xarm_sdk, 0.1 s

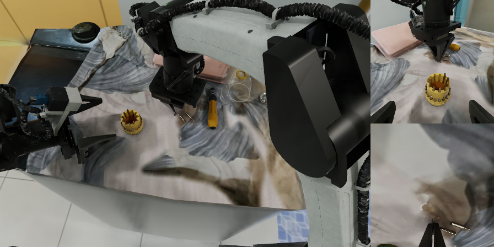R 332 -9 15, -9 3 -100, -43 -90 1, 3. L 287 143 64, 36 -89 -27, -92 -38 2, 87. Camera 54 -1 546, 41 -4 -91, -5 -100 2
right.set_servo_cartesian([332.1, -9.0, 14.9, 179.4, 5.4, -25.4])
right.set_gripper_position(25)
left.set_servo_cartesian([287.0, 143.0, 63.9, 175.1, -74.3, -62.8])
left.set_gripper_position(790)

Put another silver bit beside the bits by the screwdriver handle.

right.set_servo_cartesian([343.2, -16.3, 15.8, 179.3, 2.8, -24.9])
right.set_gripper_position(160)
left.set_servo_cartesian([287.0, 143.0, 64.0, 175.6, -74.4, -63.3])
left.set_gripper_position(800)
